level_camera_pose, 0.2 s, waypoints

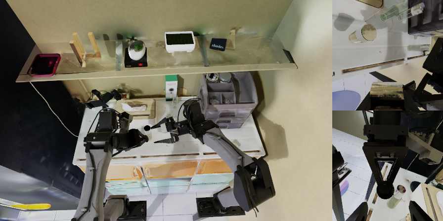R -43 699 337, -96 19 -18, -24 -30 92, 58. L -101 719 322, 58 73 35, 78 -63 2, 37. Camera 903, 0 84 55, 100 0 0
R489675334404519482476470592058 L475680330558573535578437502037

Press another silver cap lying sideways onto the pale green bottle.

R490677334404520482477474594058 L475679330560573534577436501000
